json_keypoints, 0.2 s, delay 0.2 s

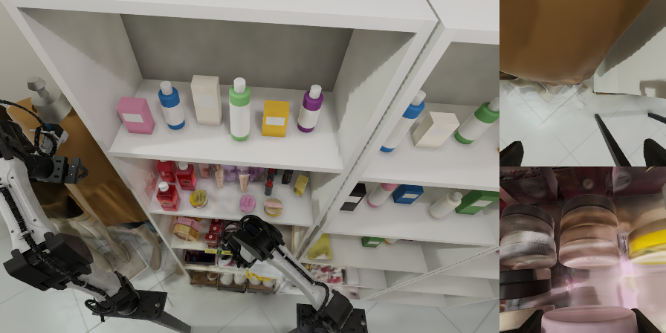R 326 -13 79, 61 6 -79, -4 -99 -10, 66. L 278 477 662, 47 -2 -88, -1 -100 2, 94. Camera -110 -46 1315, 57 2 -82, 7 -100 2
{"right": {"points": [252.0, -19.6, 173.5, 327.5, 30.0, 83.5, 324.1, -55.4, 74.7]}, "left": {"points": [221.2, 480.3, 767.7, 277.3, 420.3, 663.3, 278.6, 534.3, 660.8]}}

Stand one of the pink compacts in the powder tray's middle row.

{"right": {"points": [267.2, -23.6, 161.7, 341.9, 28.8, 73.3, 341.0, -53.9, 62.8]}, "left": {"points": [221.0, 480.1, 768.0, 277.2, 420.1, 663.6, 278.5, 534.1, 661.0]}}
